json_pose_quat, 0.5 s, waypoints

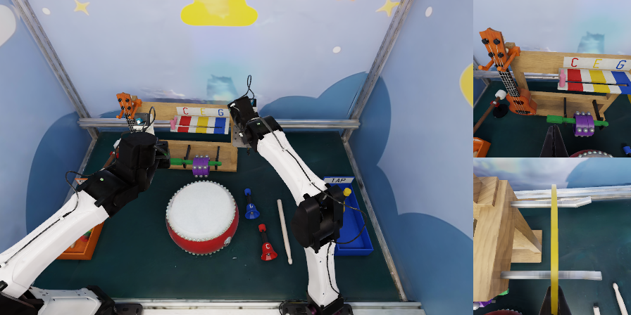R 489 -110 250, 67 -4 -74, -6 -100 0, 4. L 378 158 345, 94 4 -34, 4 -100 -1, 0. Camera -130 -60 893, 64 -1 -77, 0 -100 1
{"right": {"position": [0.489, -0.110, 0.250], "rotation": [0.009, 0.933, -0.027, 0.358], "gripper": 0.004}, "left": {"position": [0.378, 0.158, 0.345], "rotation": [0.013, -0.819, -0.014, -0.574], "gripper": 0.000}}

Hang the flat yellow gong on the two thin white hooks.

{"right": {"rotation": [0.010, 0.933, -0.025, 0.358], "gripper": 0.034}, "left": {"position": [0.410, 0.142, 0.336], "rotation": [0.017, -0.817, -0.027, -0.576]}}
